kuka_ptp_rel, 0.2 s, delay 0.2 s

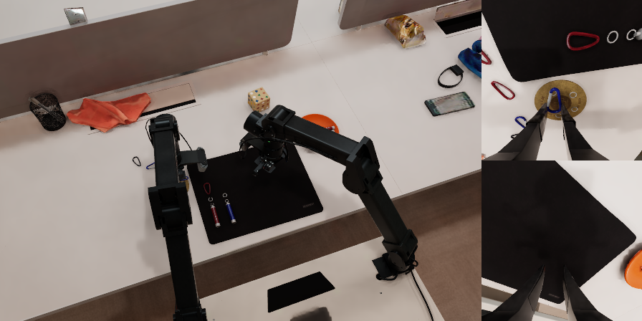R joints 33 132 122 -76 2 1, 387 -54 60, 4 1 -100, 53 -85 2, 24. L joints -7 139 128 -80 0 88, 458 229 37, -4 0 -100, -99 12 4, 22. Camera -238 265 1246, 49 -17 -86, -33 -94 0

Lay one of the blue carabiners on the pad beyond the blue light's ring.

R: PTP_REL {A1 -6.97, A2 1.29, A3 2.72, A4 -2.00, A5 -0.11, A6 -18.81}
R: GRIP(25.3)
L: PTP_REL {A1 -5.01, A2 0.67, A3 0.47, A4 -0.29, A5 0.05, A6 17.87}
L: GRIP(11.1)
